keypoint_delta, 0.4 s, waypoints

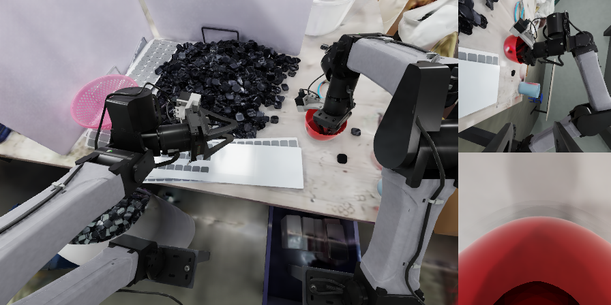R 252 534 318, 9 97 -21, 71 8 70, 31. L -30 365 229, 92 27 28, 26 -96 10, 44. Camera 553, -7 90 44, 100 8 0

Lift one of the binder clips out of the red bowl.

R500500502498500497505500503 L500500500499505500501496500
